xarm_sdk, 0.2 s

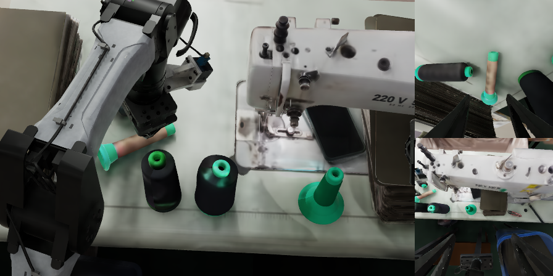R 273 -275 318, 50 -1 -86, 0 -100 1, 95. L 448 104 87, 4 16 -99, -86 -50 -12, 63. Camera -1 -4 849, 48 0 -88, 0 -100 0
right.set_servo_cartesian([272.9, -274.8, 317.8, 179.2, -30.3, 0.4])
right.set_gripper_position(850)
left.set_servo_cartesian([448.4, 104.3, 87.3, -173.2, 6.8, -59.0])
left.set_gripper_position(565)

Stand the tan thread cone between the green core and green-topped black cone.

right.set_servo_cartesian([272.8, -274.7, 317.9, 179.2, -30.3, 0.4])
left.set_servo_cartesian([448.6, 103.8, 85.5, -173.4, 6.9, -59.0])
left.set_gripper_position(561)
